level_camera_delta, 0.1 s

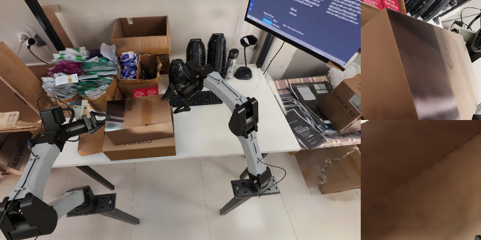R -67 666 523, -81 45 -38, 55 80 -22, 92. L -344 653 439, 72 37 59, 57 -80 -20, 92. Camera 907, -2 83 55, 100 3 0

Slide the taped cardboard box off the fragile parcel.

R499501500499500499500 L500500500500500500500
